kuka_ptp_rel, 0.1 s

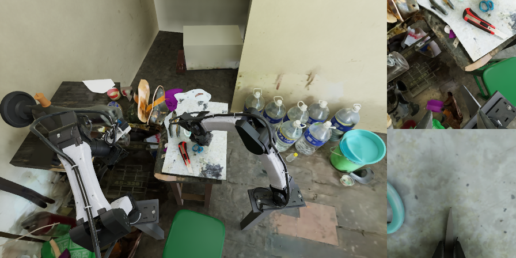R joints 48 125 89 -49 16 78, 322 -22 17, 26 -12 -96, -50 -86 -3, 9. L joints 21 60 74 -93 28 65, 173 296 260, 34 -36 -87, -71 -70 1, 43. Camera -200 50 905, 56 -3 -83, -10 -99 -3

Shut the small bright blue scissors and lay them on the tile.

R: PTP_REL {A1 0.03, A2 -0.41, A3 -0.02, A4 -0.04, A5 0.16, A6 0.17}
R: GRIP(0.0)
L: GRIP(43.8)
